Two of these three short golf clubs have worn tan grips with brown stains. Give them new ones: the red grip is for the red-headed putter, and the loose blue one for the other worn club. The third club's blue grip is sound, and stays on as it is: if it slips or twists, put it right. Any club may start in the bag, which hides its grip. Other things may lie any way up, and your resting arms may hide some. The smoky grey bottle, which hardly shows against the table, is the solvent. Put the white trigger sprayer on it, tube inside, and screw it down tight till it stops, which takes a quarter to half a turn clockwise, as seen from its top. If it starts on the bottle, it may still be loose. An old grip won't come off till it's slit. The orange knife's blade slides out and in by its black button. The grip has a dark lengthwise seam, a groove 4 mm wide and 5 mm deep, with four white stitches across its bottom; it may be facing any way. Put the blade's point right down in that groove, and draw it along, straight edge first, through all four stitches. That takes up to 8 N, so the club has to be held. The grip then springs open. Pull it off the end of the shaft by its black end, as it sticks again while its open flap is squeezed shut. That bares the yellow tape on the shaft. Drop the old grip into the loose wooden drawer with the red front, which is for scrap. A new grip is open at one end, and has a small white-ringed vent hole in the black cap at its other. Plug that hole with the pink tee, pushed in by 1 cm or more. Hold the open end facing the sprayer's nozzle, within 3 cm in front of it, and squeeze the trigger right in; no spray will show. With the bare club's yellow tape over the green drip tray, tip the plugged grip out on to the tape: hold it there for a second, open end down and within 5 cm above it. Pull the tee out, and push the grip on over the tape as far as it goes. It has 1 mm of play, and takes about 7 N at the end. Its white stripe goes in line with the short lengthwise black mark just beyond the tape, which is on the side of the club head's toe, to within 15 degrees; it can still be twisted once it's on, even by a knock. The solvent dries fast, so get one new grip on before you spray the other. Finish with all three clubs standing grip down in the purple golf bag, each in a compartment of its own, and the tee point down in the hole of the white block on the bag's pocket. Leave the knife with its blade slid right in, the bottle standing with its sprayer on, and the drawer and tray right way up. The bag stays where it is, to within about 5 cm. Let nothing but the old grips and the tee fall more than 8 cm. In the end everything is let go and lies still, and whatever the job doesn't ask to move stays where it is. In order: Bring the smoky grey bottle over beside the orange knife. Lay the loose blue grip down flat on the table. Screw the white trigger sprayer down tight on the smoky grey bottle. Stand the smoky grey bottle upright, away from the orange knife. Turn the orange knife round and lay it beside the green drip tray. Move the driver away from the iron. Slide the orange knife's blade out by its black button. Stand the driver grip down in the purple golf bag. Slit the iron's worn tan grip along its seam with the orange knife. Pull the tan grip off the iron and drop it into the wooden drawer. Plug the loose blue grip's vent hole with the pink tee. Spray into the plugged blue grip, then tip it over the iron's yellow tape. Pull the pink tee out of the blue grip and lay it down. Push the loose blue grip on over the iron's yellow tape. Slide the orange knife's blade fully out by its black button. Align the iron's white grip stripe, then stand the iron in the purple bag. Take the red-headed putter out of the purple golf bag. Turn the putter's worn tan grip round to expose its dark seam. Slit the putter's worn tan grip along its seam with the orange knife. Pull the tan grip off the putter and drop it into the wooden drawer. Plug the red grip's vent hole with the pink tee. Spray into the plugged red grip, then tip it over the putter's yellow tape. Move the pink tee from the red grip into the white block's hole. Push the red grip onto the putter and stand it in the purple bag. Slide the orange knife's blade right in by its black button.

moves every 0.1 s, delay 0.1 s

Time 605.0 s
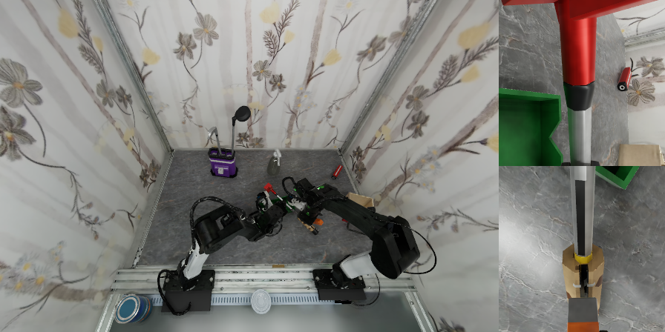C551 R569705337511599506568488572017 L545704361555533576547412505010

R522505480494500494490
R521504480495500495490 L499499502
R523505478495500495490
R520503481496500496490
